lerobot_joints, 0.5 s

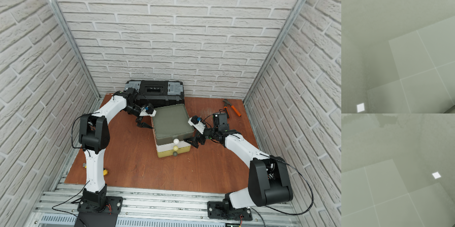R joints 12 85 51 -15 -48 -38, 326 -114 163, 29 82 -50, 93 -35 -3, 92. L joints -10 125 108 -65 53 98, 414 92 152, -6 -80 -60, -93 26 -25, 92. Camera -123 -25 859, 64 2 -77, 4 -100 1
{"right_j1.pos": 11.9, "right_j2.pos": 84.6, "right_j3.pos": 51.4, "right_j4.pos": -14.8, "right_j5.pos": -48.0, "right_j6.pos": -37.8, "right_grip.pos": 100, "left_j1.pos": -10.4, "left_j2.pos": 124.5, "left_j3.pos": 107.7, "left_j4.pos": -65.0, "left_j5.pos": 52.6, "left_j6.pos": 98.0, "left_grip.pos": 100}

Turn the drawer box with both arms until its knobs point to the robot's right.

{"right_j1.pos": 9.8, "right_j2.pos": 103.2, "right_j3.pos": 74.9, "right_j4.pos": -38.7, "right_j5.pos": -60.5, "right_j6.pos": -63.3, "right_grip.pos": 91, "left_j1.pos": -10.5, "left_j2.pos": 99.2, "left_j3.pos": 71.1, "left_j4.pos": -33.7, "left_j5.pos": 57.2, "left_j6.pos": 61.5, "left_grip.pos": 100}
